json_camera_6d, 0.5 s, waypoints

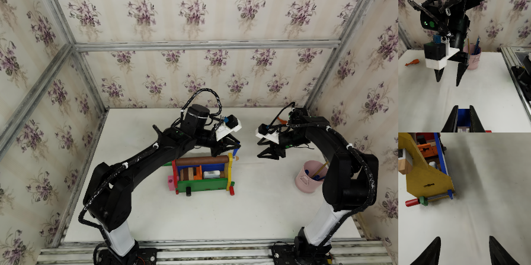R 251 69 886, -70 34 62, 19 -76 63, 58. L 131 41 762, 93 19 33, 8 76 -65, 13. Camera 875, 0 -64 -77
{"right": {"position": [0.251, 0.069, 0.886], "rotation": [-0.685, -0.559, -0.468, 0.187, -0.755, 0.628], "gripper": 0.058}, "left": {"position": [0.131, 0.041, 0.762], "rotation": [0.369, -0.627, -0.686, 0.078, 0.756, -0.650], "gripper": 0.013}}

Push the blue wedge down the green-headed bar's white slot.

{"right": {"position": [0.251, 0.068, 0.886], "rotation": [-0.686, -0.557, -0.469, 0.180, -0.754, 0.632], "gripper": 0.059}, "left": {"position": [0.128, 0.048, 0.770], "rotation": [0.373, -0.620, -0.691, 0.082, 0.763, -0.641], "gripper": 0.000}}
